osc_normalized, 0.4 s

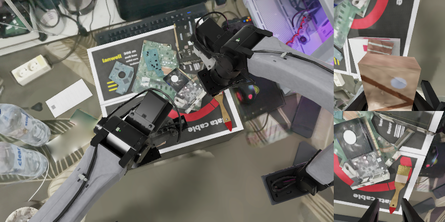R 306 -144 299, 8 4 -100, 20 -98 -3, 34. L 209 82 337, 16 -7 -98, -98 -11 -15, 58. Camera 81 56 1038, 25 -7 -97, -28 -96 0

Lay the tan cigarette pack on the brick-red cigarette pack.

[0.000, 0.000, -0.002, 0.000, 0.000, 0.000, 0.26, 0.159, 0.033, 0.005, 0.030, 0.010, -0.172, -0.20]
